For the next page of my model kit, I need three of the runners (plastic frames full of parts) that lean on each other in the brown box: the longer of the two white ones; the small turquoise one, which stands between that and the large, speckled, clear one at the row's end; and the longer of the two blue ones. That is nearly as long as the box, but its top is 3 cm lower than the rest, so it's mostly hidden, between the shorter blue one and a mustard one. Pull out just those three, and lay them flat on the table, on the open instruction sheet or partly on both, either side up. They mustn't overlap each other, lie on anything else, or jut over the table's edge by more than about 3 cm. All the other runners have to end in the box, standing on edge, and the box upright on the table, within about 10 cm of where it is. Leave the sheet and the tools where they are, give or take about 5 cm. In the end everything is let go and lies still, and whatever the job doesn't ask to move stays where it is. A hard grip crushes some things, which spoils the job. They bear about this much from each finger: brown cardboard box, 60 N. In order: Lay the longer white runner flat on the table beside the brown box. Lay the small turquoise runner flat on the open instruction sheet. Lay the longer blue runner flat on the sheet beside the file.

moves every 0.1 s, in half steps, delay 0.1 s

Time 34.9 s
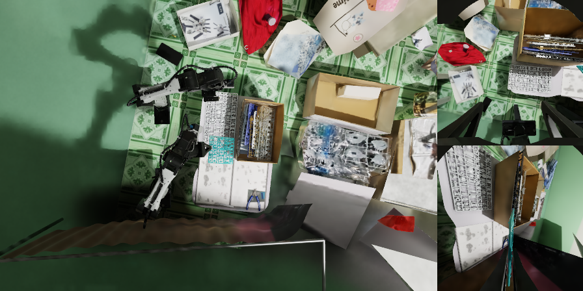C593 R508928240573567510568426501009 L518919309548588501501501400094

R465606446511516477492
R488612463514516471492
R503612476516514465492
R516602491518512461492
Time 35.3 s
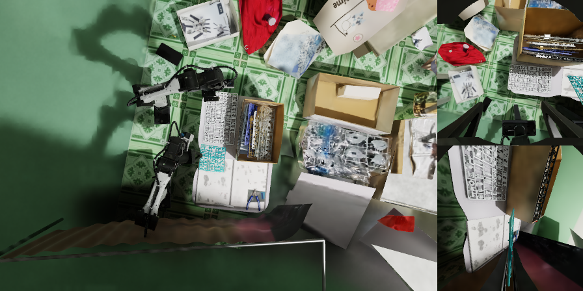C593 R500952231577563505563423504009 L518919309548588501501501400094

R522592501520510457492
R526570507522508457492
R525560511520506459492
R527542511518506463492
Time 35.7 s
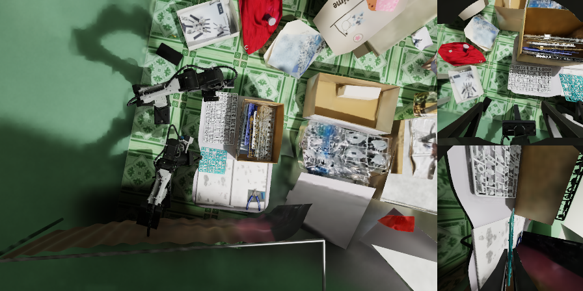C593 R500974228585552503552415503009 L518919309548588501501501400094

R525530513518504465492
R523516513518504469492
R518516507513502475492
R514508503511500483492
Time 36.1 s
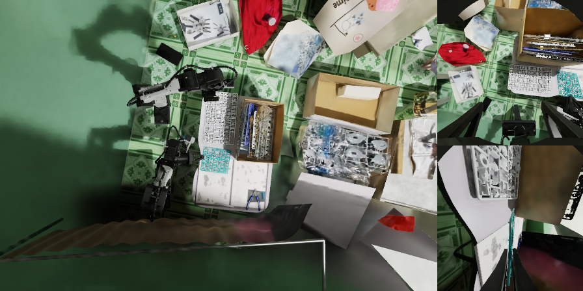C593 R503983229592540502540408500009 L518919309548588501501501400094

R510504501509500488492
R506498500506498494492
R504496500
R502496496
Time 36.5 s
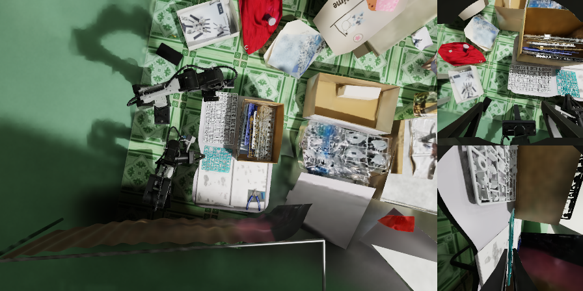C593 R504984230594534504535406497009 L518919309548588501501501400094

R500500494
R500502492
R501502490
R500502492
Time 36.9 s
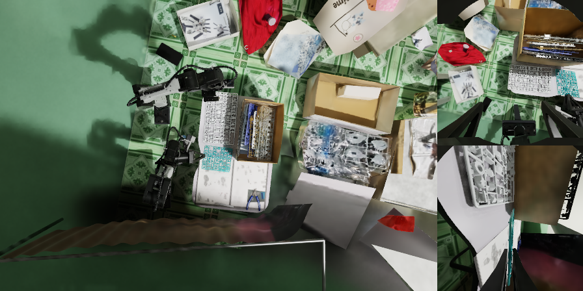C593 R504984230594534505534406496009 L518919309548588501501501400094

R502500494
hold
hold
hold
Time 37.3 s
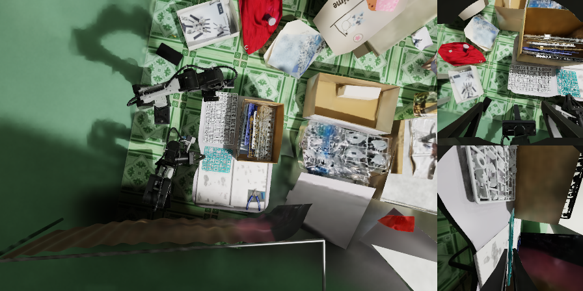C593 R504984229594534505534406497009 L518919309548588501501501400094

hold
R500498500502502498514
R500498500502502498508
R500500500502502498520
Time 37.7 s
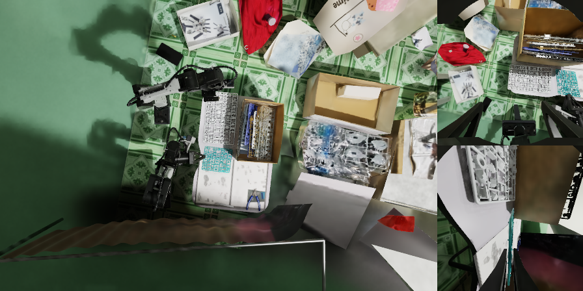C593 R504984229594534505534406497014 L518919309548588501501501400094

R500500500500502498512
R498502500500502500523
R496502498500502500516
R488500499500502500514
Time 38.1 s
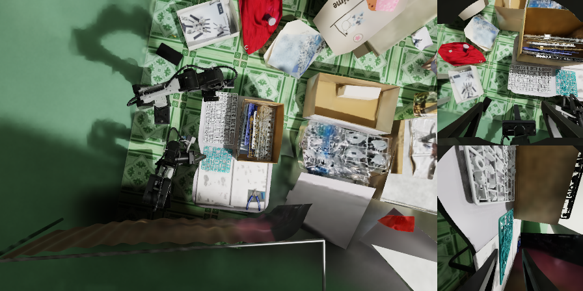C593 R504984229594534505534406496041 L518919309548588501501501400094

R480498501498502500507
R474486503498502502500
R474468503500504502500
R482446505502506508500
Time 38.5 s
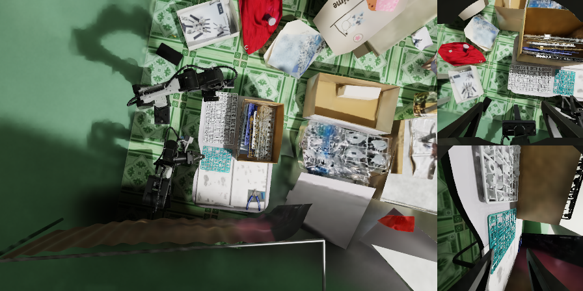C593 R501984230593535507536407497052 L518919309548588501501501400094

R486440497499506512500
R489440487493506518500
R487446481489502521500
R487462481487500523500
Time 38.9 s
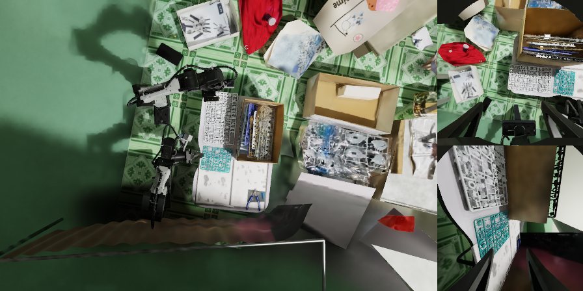C593 R500973232592538507539408489052 L518919309548588501501501400094

R489474481487500521500
R491492484487500515500
R493498486489500511500
R494498492494500508500
